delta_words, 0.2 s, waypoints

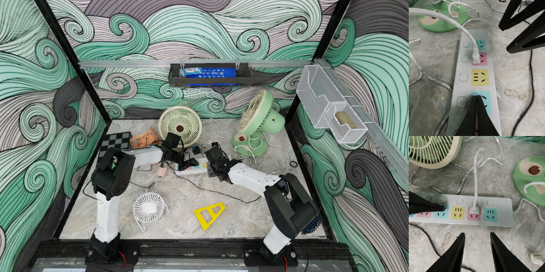R 45 781 479, -8 79 61, 98 -4 18, 41. L -55 823 518, 75 65 8, 10 1 -99, 0. Camera 867, -1 76 65, 100 2 0

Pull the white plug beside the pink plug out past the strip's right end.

R left 12 down 14 away 32 tipaway 5 cw 2 tipleft 2 open 1 L left 4 down 8 near 5 tipnear 2 ccw 1 tipleft 2
